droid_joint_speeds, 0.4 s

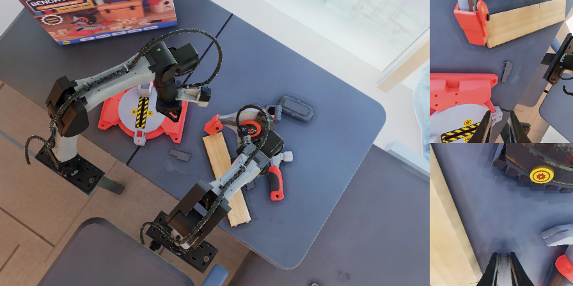R joints -10 99 57 -45 -2 -53, 290 -253 22, 4 3 -100, 69 -73 1, 16. L joints -24 113 100 -83 27 32, 287 -4 146, -28 -36 -89, -75 -49 44, 22. Camera 75 -276 1355, 17 11 -98, 55 -83 0

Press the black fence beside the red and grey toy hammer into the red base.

[-0.04, -0.10, 0.21, -0.29, -0.01, -0.07, 0.94, -0.01, 0.07, 0.05, -0.06, 0.01, 0.03, 0.76]
